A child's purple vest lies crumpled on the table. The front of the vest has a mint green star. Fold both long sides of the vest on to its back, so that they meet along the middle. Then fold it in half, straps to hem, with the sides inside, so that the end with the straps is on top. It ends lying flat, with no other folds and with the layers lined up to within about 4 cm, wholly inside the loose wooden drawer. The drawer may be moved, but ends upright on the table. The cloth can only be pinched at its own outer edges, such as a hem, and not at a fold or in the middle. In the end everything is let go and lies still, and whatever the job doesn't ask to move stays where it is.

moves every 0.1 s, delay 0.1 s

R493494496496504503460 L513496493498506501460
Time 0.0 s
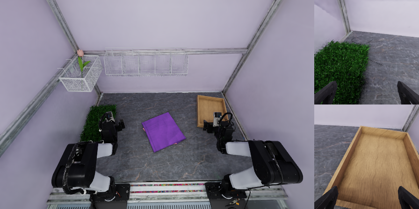C551 R593683361504540592600495498092 L427677359475531592597501526092

R485488492492508505460 L527493486495512502460
R483483491492510506463 L531490483494514503461
R485479492491514507483 L538491481493518503482
R490487488488518508491 L539500479490519504490
R492495486486517508500 L536507478489518504500
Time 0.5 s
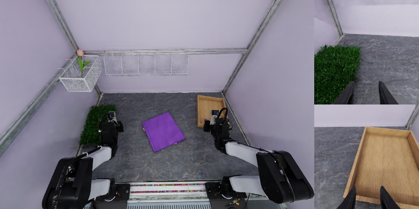C551 R586678359505545589600499495037 L434671356484531594599503516037

R492495483486518508500 L538509476488519504500
R492494482485520508500 L539509475488520504500
R492493484487518507500 L536509477489518504500
R492492483488518507500 L537507477489518504500
R493494481487519507500 L539506477489519505500
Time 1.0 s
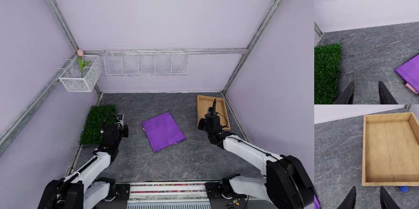C551 R577674356512560579598507480037 L448670348505540591599507492036

R493496482488518506500 L535502480491517504500
R491497483487518506500 L536498481492518504500
R491501481486519505500 L537497480492519504500
R492502482487517504500 L535497482493517503500
R491501481487518505500 L536498481494518503500
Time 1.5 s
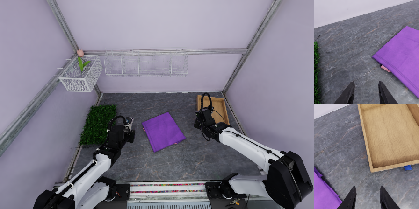C551 R570672351517573566591513462037 L463672339524553582594509467036

R491502480487518505500 L537499479493519503500
R492502482488517504500 L534498481494517503500
R490503481487517504500 L536498481494518503500
R489505480486517505500 L537501480494518503500
R489504482488515505500 L534503481494517502500
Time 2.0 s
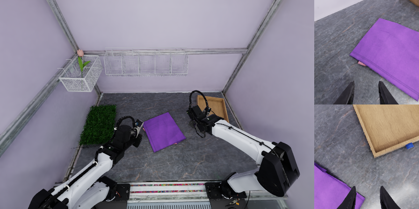C551 R563672347521583552582514445037 L477673332539560570584509446036

R487507480487515505500 L535506481493518502500
R485508478486515506500 L537507481493518502500
R485508481487514505500 L536505482494517502500
R484509480486515506500 L537506481495518502500
R484510479486515506500 L537507481495518502500
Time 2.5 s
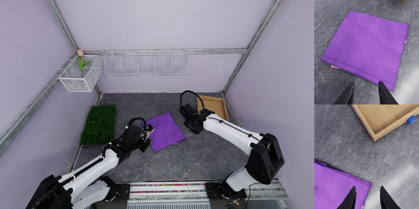C551 R556674343520591537571513431037 L490678324550569553569505428036

R485510480487514506500 L535507482495517501500
R485511479486513505500 L535507482495517501500
R486511480487513505500 L532506484495516501500
R487510482488512504500 L531505485496515500500
R489509483489510503500 L527504487496513500500
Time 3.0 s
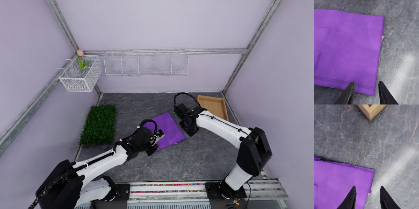C551 R549679339515596522559510420037 L502683317556574536553501415036

R494505486491507501500 L518501491498510499500
R494505487492507501500 L512497496499506499500
R495506487492507501500 L507494498500504498500
R494507487492506501500 L507494499501503498500
R495507488492506500500 L506495499500503499500
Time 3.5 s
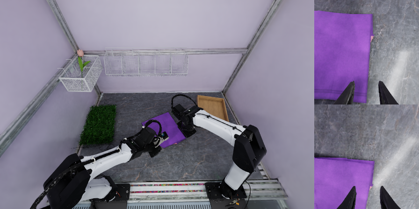C551 R545681336511598514551507414037 L506685315558576529546499411036

R495506488492505500500 L506495499
R495505489493505500500 L505495500
R496505489493505500500 L502498499
R497504489493504499500
R499503491494503499500 L499502499
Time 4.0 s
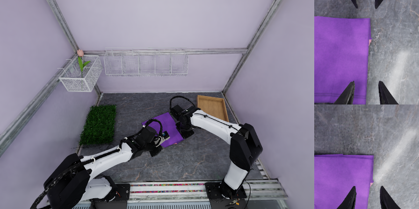C551 R542684335508599508546504411037 L508683315560575528544499410036

R501501491495502498500
R503500492496501497500
R503500493496501497500
R504500493496501497500
R504500493496501496500
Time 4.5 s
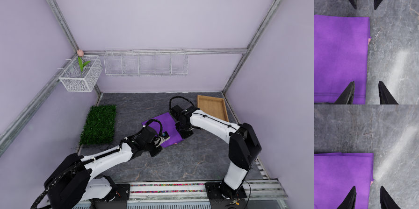C551 R541684334507600507544503410037 L508684314560575527544498410036

R503500493497500497500
R503500495498500497500
R503500497
R502500499
hold
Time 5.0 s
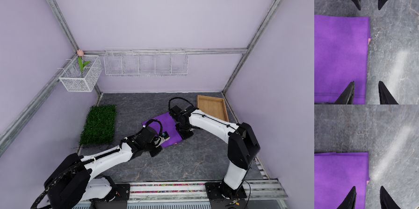C551 R542685332509600503544499410037 L508684314560575527544498410036

hold
R500500502
R501500502
R501500502
hold
R500512502 L500512501
R500521503 L500522502501501500500
R499523502 L499522502
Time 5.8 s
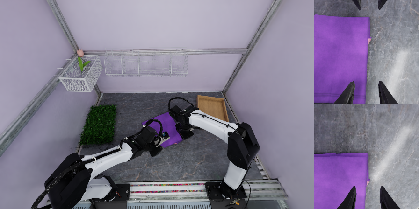C551 R542685332510599504544499410037 L508685315560575527543498410036

R500526501 L498524500
R500523502 L500518502501502498500
R500522502 L500517503502502498500
R500520501 L499517502
R501516501 L499512500
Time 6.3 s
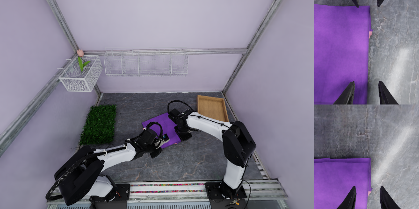C551 R541693333510599503544498410037 L508693315559576526542498409036

R501514500 L500510500
R502514500 L499509500
R502515499 L498511499
R502515498 L498512498
R503513498 L498511498
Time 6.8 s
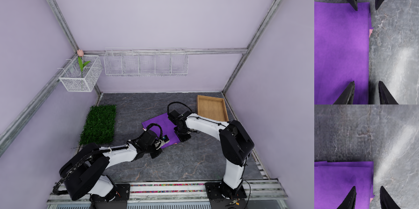C551 R541697333510599504544499410037 L508696316560575526541499409036

R503511498 L498509498
R502509498 L497507498
R503507498 L496507497
R503507498 L495507496
R503506497 L495507496
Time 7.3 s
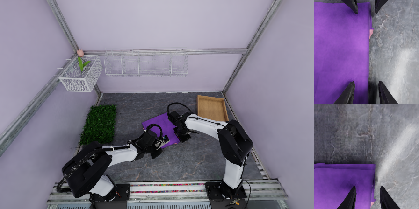C551 R541698334510599505544500410037 L509697316561574527541500409036

R503506497499500500464 L495507496498500500464
R503506497499500500464 L495507496498500501464
R503506497499500500484 L496506496498500501484
R501505500500500501489 L497505496498500501489
R501504500500500501489 L497505497498500502489
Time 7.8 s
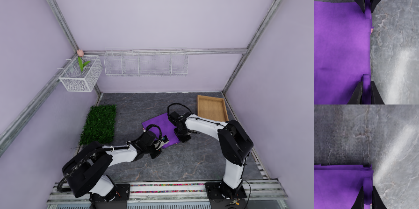C551 R542699333510599504544499410012 L509698316562574527541499409011

R501504500500500501489 L497504498498500502489
R500504500 L497504498
R500504500 L497504498
R500504500 L497504498
R500504500 L497504498
R500504500 L497504498
R501504500 L497504498
R501504500 L498503498
R501504500 L498503499
R500504500 L498503499
R500504500 L498503499
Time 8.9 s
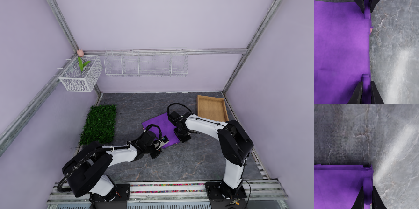C551 R541699333510599504544499410012 L509698316562574526540499408011

R501504500 L498503499
R501504500 L498503499
R501504500 L498503499
R500504500 L498502499
R500504500 L498502499
R500504500 L498502499
R501504500 L498502498
R499482501503501502490 L497481499502499502490
R498460501505501503490 L495459499504498503490
R494439503509500505490 L493439501507498503490
R490421505512500507490 L496421508512497500490
R484416511517497510490 L498413515518496499490
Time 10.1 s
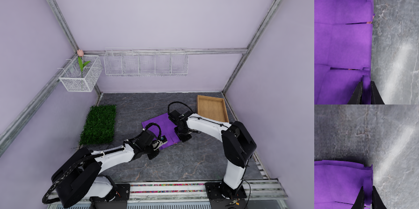C551 R540691333508599507544502410012 L503692314554580526543500410011

R482422513519494510490 L494417516520494502490
R477431517520492510490 L487423519521492504490
R471434523521490511490 L483424523523490504490
R465434530522488512490 L479424526524489503490
R463432533524488514490 L479422526525490503490
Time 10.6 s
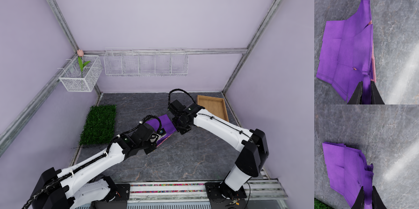C551 R531668339494596527549526417012 L497670317543580542549519415011

R461432535524487516490 L479422527525489504490
R459435535523486517490 L479422527525488504490
R456436537523485518490 L477424528524487505490
R452438538522483519490 L475426527524486505490
R450441539521482519490 L475426527524485505490
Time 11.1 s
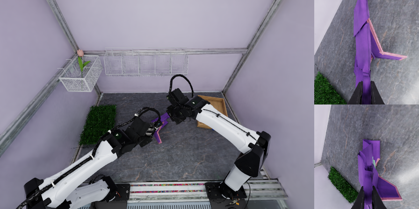C551 R518648350474585546553553433012 L487651324524575561554542427011

R450441538521482520490 L476428527524485506490
R451437537522482522490 L478428527523485506490
R455432536522483523490 L479427526524486506490
R467441527519487519490 L486439519520490501490
R467438525519487521490 L487438517520490502490
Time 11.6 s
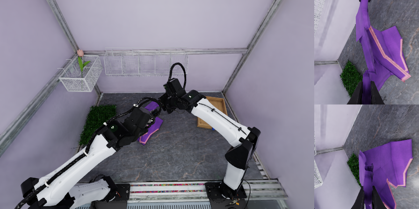C551 R502636362451570552552572453012 L478635332501567575554563443011

R467435523519486522490 L487434517520490504490
R463427528520485526490 L487425520522489505490
R472436522518488522490 L490437515520491501490
R473434519518488522490 L489437513520491502490
R480444511516490517490 L493450508517493499490
